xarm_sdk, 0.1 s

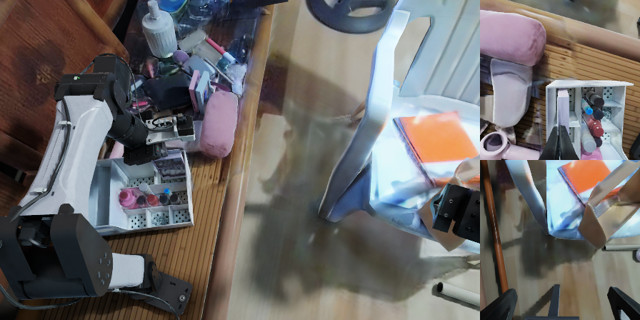R 276 -274 303, 45 1 -89, 0 -100 -2, 92. L 261 276 159, 15 -31 -94, -89 -45 1, 2. Camera 41 21 803, 37 13 -92, 33 -94 0
right.set_servo_cartesian([275.8, -273.6, 302.7, -179.0, -26.9, -0.5])
right.set_gripper_position(850)
left.set_servo_cartesian([260.8, 276.0, 159.4, 179.4, -19.9, -62.7])
left.set_gripper_position(21)

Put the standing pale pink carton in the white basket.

right.set_servo_cartesian([275.7, -273.6, 302.8, -179.0, -26.9, -0.5])
left.set_servo_cartesian([265.1, 280.2, 154.0, 179.7, -20.0, -63.3])
left.set_gripper_position(0)
